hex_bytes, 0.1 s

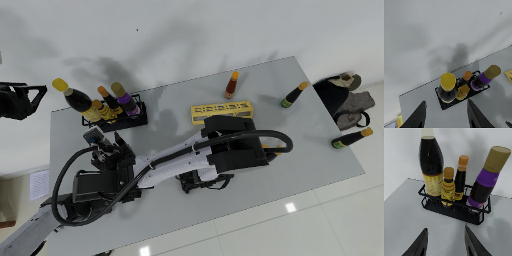R -262 527 171, -46 35 81, 87 -2 50, 45. L -401 372 253, 16 56 81, 98 -1 -19, 49. Camera 715, -1 93 37, 100 1 0

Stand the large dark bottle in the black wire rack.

80080080080080080082180080080080080080074C
